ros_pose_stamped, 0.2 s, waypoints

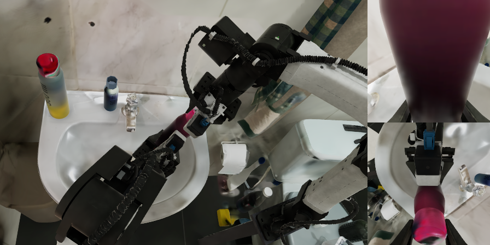R 283 -85 166, 3 28 -96, 78 59 20, 40. L 289 -47 31, 62 -75 -20, -78 -59 -21, 53. Camera 46 194 701, 36 -38 -85, -35 -90 26
right_pose: {position: {x: 0.2827, y: -0.0850, z: 0.1655}, orientation: {x: -0.430, y: -0.891, z: -0.134, w: 0.048}}
right_gripper: {position: 0.0397}
left_pose: {position: {x: 0.2889, y: -0.0466, z: 0.0307}, orientation: {x: 0.662, y: -0.404, z: 0.596, w: 0.205}}
left_gripper: {position: 0.0534}

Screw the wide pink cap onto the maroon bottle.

right_pose: {position: {x: 0.2840, y: -0.0839, z: 0.1568}, orientation: {x: -0.523, y: -0.842, z: -0.122, w: 0.057}}
right_gripper: {position: 0.0000}
left_pose: {position: {x: 0.2897, y: -0.0462, z: 0.0307}, orientation: {x: 0.666, y: -0.402, z: 0.593, w: 0.208}}
left_gripper: {position: 0.0137}
